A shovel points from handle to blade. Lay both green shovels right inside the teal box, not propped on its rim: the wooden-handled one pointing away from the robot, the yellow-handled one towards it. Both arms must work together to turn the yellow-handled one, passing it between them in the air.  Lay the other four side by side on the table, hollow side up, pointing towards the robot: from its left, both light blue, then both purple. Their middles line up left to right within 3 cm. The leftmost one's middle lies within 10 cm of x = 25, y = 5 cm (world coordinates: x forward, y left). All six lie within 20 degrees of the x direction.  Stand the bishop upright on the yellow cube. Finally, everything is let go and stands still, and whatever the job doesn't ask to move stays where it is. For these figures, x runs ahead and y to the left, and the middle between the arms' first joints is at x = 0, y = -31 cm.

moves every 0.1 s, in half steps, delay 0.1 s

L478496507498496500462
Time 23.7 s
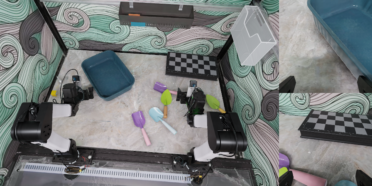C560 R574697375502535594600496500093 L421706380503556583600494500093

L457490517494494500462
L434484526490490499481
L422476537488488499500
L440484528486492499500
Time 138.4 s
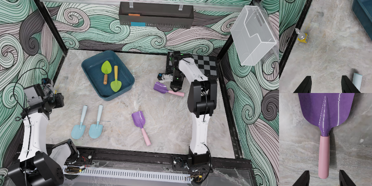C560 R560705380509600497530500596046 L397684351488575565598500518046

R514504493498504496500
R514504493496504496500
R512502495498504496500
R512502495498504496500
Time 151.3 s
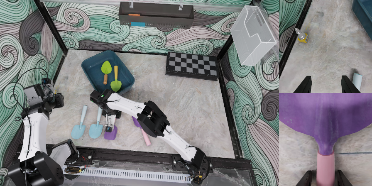C560 R468720341504600508401503511039 L397684351488575565598500518046

R496506496
R496480494
R496452494
R503434488498512502500
R511422483498526504500
R529434476494540502500
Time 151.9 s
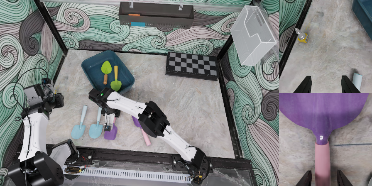C560 R468716340504600508401503514040 L397684351488575565598500518046

R532428474496550504500
R532426474498558506500
R533432476499562508500
R533444476499562508507
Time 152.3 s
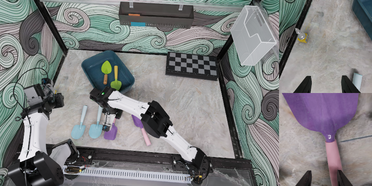C560 R473710337506600506407503537040 L397684351488575565598500518046

R535452476499564508507
R529454480501564510500
R525454484501564512500
R521454487503564512500
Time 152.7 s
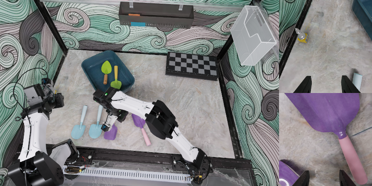C560 R479708332509600502421505561046 L397684351488575565598500518046

R519456487503564512500
R519460487503566512500
R521462489503566512500
R521462489503566510500
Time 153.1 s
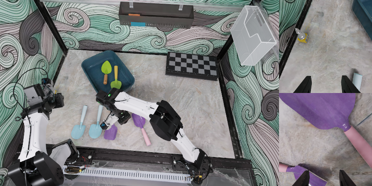C560 R483706329509600501442505581046 L397684351488575565598500518046

R521462491503566510500
R521464491503566510500
R523468491503566510500
R523468491503566510500
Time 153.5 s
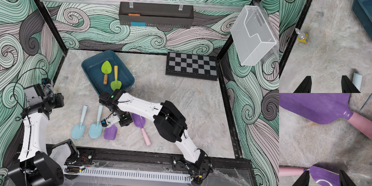C560 R488705326510599499467504594046 L397684351488575565598500518046

R522468493503566510500
R522470493503566510500
R522470493503566510500
R522472493505566510500
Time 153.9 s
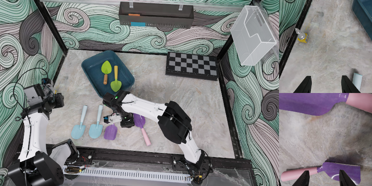C560 R492705323510599496495504600046 L397684351488575565598500518046

R522470493505566510500
R522470493504566508500
R522472493504568508500
R522472493504568508500
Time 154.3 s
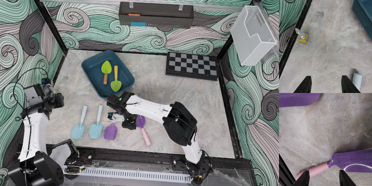C560 R497704320510599495524503597046 L397684351488575565598500518046

R523474491502566506500
R524472493504566506500
R526472492504566506500
R527472490504566506500
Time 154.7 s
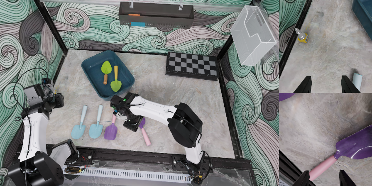C560 R501703317510599492551501586046 L397684351488575565598500518046

R527472490504566506500
R527472488504566506500
R529472488504566504500
R533474486504566504500
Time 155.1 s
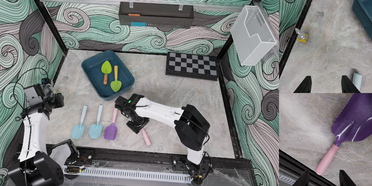C560 R506702314510599490573500568046 L397684351488575565598500518046

R533478486504566502500
R526480492504550504500
R514492497504538504500
R510500501504526506500
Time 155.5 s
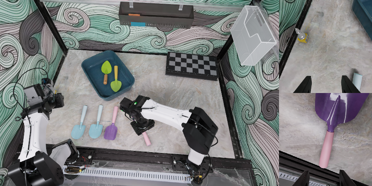C560 R511701311509599489587497549046 L397684351488575565598500518046

R508506501504522506500
R504504506506518508500
R501500508507516510500
R501498508507514510500
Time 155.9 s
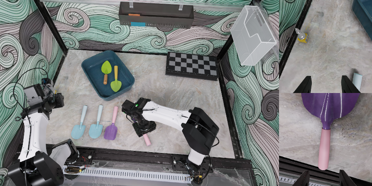C560 R513705309510599487590496543046 L397684351488575565598500518046

R501498508506514508500
R501498508506514508500
R499492510506512508500
R499488510506508508500
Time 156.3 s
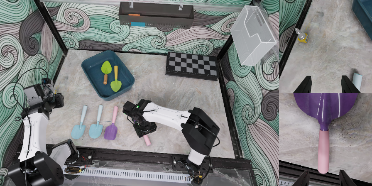C560 R513707309510599487592496539046 L397684351488575565598500518046

R497484510506508508500
R499484510506506508500
R499484510506506508500
R499484510506506508500
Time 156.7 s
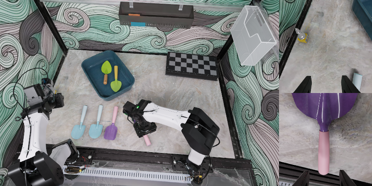C560 R513707309509599487592496539046 L397684351488575565598500518046

R499484510506506508500
R499484508504506508500
R501484508504506508500
R501484508504506506500
R501484510506506506500
R501484510506506506500
R501484508506506506500
R499484508504506508500
R499484508504506508500
R499484508504506508500
R501484508504506506500
R501484508506506506500
R501484510506506506500
R501482508504504506500
R501484508504504506500
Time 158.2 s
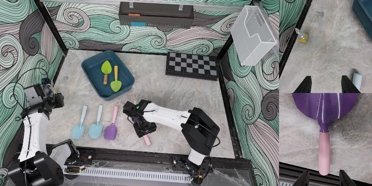C560 R513707309508599488592497538046 L397684351488575565598500518046

R501484508504504506500
R501484508504504506500
R501482508504504506500
R501482508504504506500
R501484508504504506500
R500488506504504506500
R500488506504504504500
R500488506504504504500
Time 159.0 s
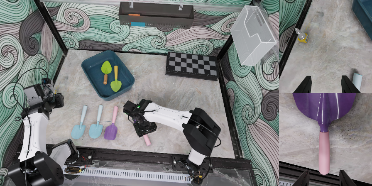C560 R513706310508599488593497538046 L397684351488575565598500518046

R500490506504504504500
R500490506504504504500
R500512502502504504500
R500536500502504504500
R500554498502504504500
R494564502504504504500
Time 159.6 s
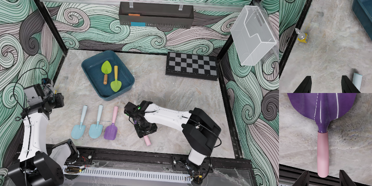C560 R514710309508599488593497538046 L397684351488575565598500518046

R490558507504504506500
R488550507504504506500
R486534507504504506500
R488526507504502506500
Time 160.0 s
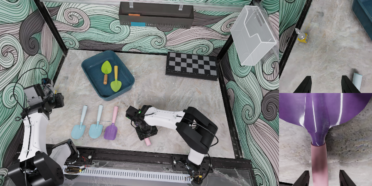C560 R515718309507599489593498537046 L397684351488575565598500518046

R490522505
R494518500
R496514500500502500460
R496510498500502500460
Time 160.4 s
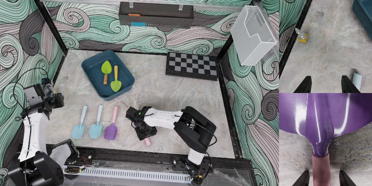C560 R514720309505599489593500536025 L397684351488575565598500518046

R500510498500502498475
R498510500502502498479
R500510498500502498479
R498510498500502500479
R498482498
R498454498
R498428498
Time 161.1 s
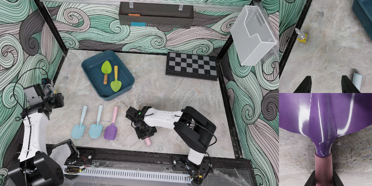C560 R514720309506599489593498536022 L397684351488575565598500518046

R494404502
R494422502
R502450498
R508478494
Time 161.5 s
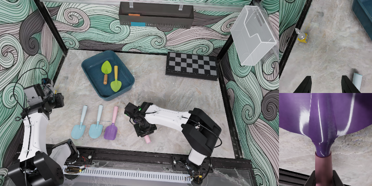C560 R513710310505599490593499536022 L397684351488575565598500518046

R506486496
R500486500
R498486502
R496486502
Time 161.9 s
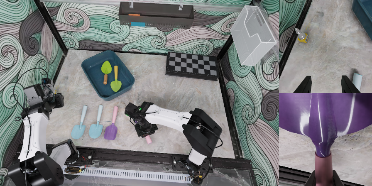C560 R514709309507599488593498536022 L397684351488575565598500518046

R496486502
R496486502
R496486502
R496486502
R494486502
R494488502
R494488504
R492490504
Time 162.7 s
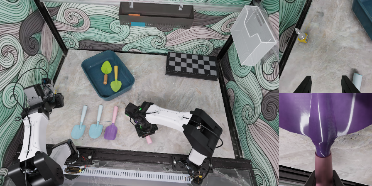C560 R514709309506599489593498536022 L397684351488575565598500518046

R494490504
R494490504
R492490504
R492490504
R492490504
R494490504
R492490504
R494490502
R494492502
R496492502
R496492502
R487492511502484504490
R479492521504468506490
R474494528504454506490
R478502527502446504490
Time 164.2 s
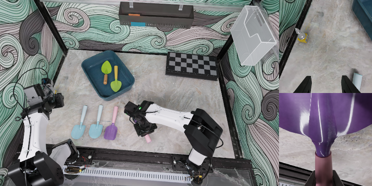C560 R511706311503600491590501544022 L397684351488575565598500518046

R484510527502442500490
R488512527502440498490
R488510527504438500490
R488508527504438500490
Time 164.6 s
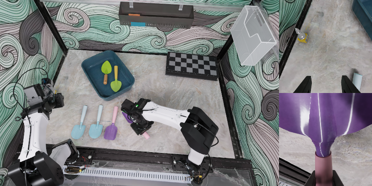C560 R508707314503600492574503567022 L397684351488575565598500518046

R488508527504438500490
R488510529504438500490
R488510529504440498490
R490512529504440498490
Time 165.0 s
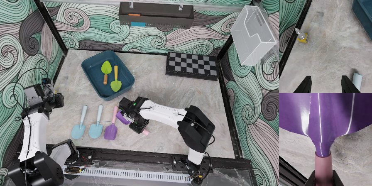C560 R506706316503600495552503585022 L397684351488575565598500518046

R488510529504440498490
R490510529502440498490
R490510529502440498490
R490512527502440498490
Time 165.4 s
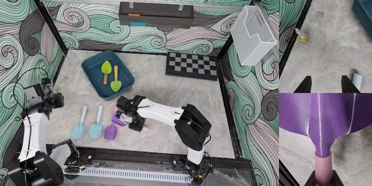C560 R503706320503600498526502596022 L397684351488575565598500518046

R492512525504440496490
R492512525504438496490
R490512527502438496490
R488512527502438496490
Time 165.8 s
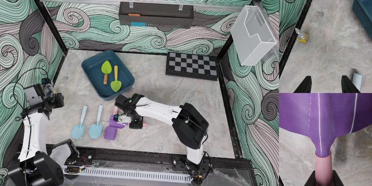C560 R501706323504600501498499600022 L397684351488575565598500518046

R488512525502440496490
R492514525502440496490
R492514525502440496490
R490514527502440494490
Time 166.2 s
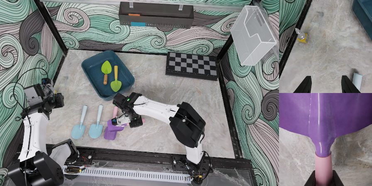C560 R499706326503600503470498595022 L397684351488575565598500518046

R488514529502440494490
R488512529502440494490
R492514527502440494490
R494514524501440492490
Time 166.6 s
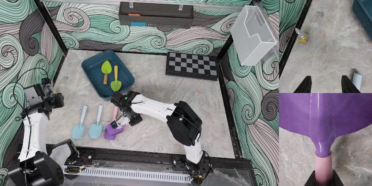C560 R496706329503600506445497583022 L397684351488575565598500518046

R492514525501440492490
R490514527501440492490
R490516527501440490490
R492516527501440490490
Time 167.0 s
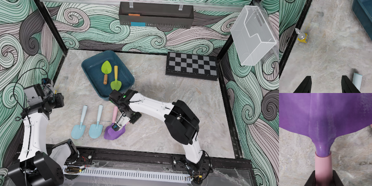C560 R493706332502600508424496564022 L397684351488575565598500518046

R492520529501440490490
R494522528501440488490
R492528529501440488490
R492534527501440488490
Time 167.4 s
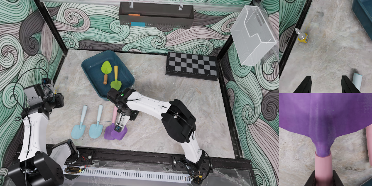C560 R490706336502599511409497540022 L397684351488575565598500518046

R497546522499450490490
R497554520499462492490
R499556518502474494490
R503548514500484494490
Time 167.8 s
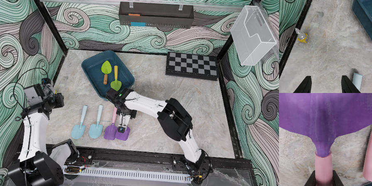C560 R488710338502599511402499521022 L397684351488575565598500518046

R508548507500490494490
R508546505498494494490
R512548503498496494490
R510548503498498494490
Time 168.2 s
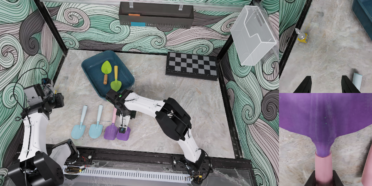C560 R488713338501599512402499518022 L397684351488575565598500518046

R512548503498498492490
R512548503498498492490
R512544503498498492490
R514540501498498494490
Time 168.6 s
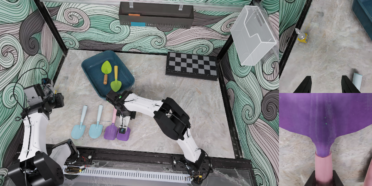C560 R488716338501599512402499517022 L397684351488575565598500518046

R514536501498498494490
R514532501498498492490
R512528501498498494490
R512528501498498494490
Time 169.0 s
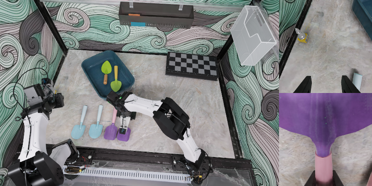C560 R488717338501599512401499517022 L397684351488575565598500518046

R512528501498498494490
R514528501498498492490
R514528499496498492490
R514528499496498492490
R514528499496498492490
R514528501498498492490
R514528501498500492490
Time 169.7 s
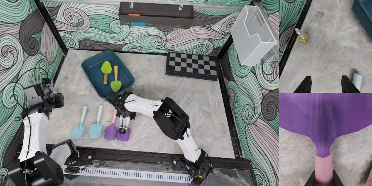C560 R488717338501599512401499517022 L397684351488575565598500518046

R514524501498500494490
R512518501
R512518501
R510518501
R510516501
R510516501
R510516501
R510516501
R510516501
R510516501
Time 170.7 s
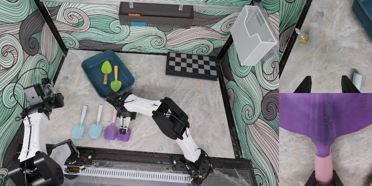C560 R488718338502599512401500517022 L397684351488575565598500518046

R508514499
R504508500
hold
hold
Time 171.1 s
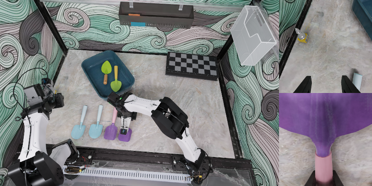C560 R489720338503599511401501517022 L397684351488575565598500518046

hold
R502502500500500498519
R502502500500500498519
R500502500500500500516
R496502500
R496502500
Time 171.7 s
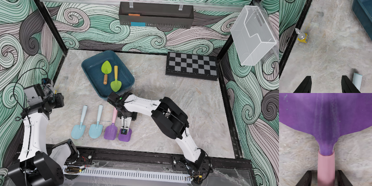C560 R490720339505599512401503517040 L397684351488575565598500518046

R496502500
R496476498
R496448496
R496406496498508502500
R494366496496516504500
R502336494495530508500
R517326487489544509500
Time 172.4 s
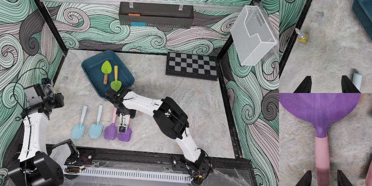C560 R487708340504599511402501521040 L397684351488575565598500518046

R553356479486548507500
R576392473484546505500
R588424468484540501500
R564448472486530501500
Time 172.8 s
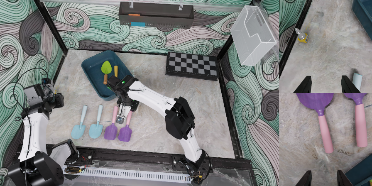C560 R496691341503600507409500542040 L397684351488575565598500518046

R545476475490524503507
R533498476492520504507
R529504480492518504500
R517496491499516510500
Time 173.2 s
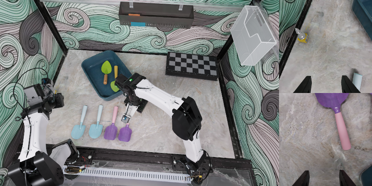C560 R503693338507600500414506550046 L397684351488575565598500518046

R508488498501514512500
R506486496503510512500
R504484496503510512500
R506486496503510510500
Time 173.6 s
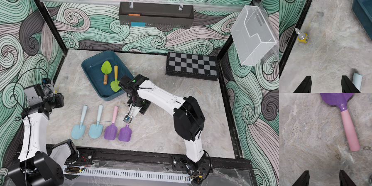C560 R506695338506600499416505554046 L397684351488575565598500518046

R506486496503510510500
R502482498503510510500
R498478496503508510500
R494476496503506510500
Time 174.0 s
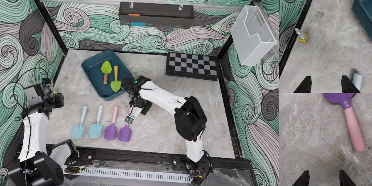C560 R507697338506600499418505556046 L397684351488575565598500518046

R496474494503504510500
R496474494501504510500
R496474494501504510500
R496474494501504508500
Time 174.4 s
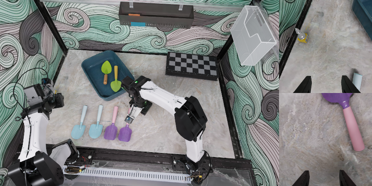C560 R507697338505600499418505557046 L397684351488575565598500518046

R496474494502504508500
R496474494502502508500
R496474494502502508500
R496474494502502508500
R496474494502504508500
R496474494502504508500
R496476494502502508500
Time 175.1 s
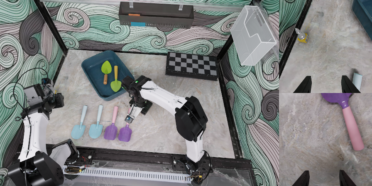C560 R507696338504600500418504557046 L397684351488575565598500518046

R496482494500502506500
R498486494
R498486494
R498486494
R498486494
R498486494
R498486494
R498486494
R498486496
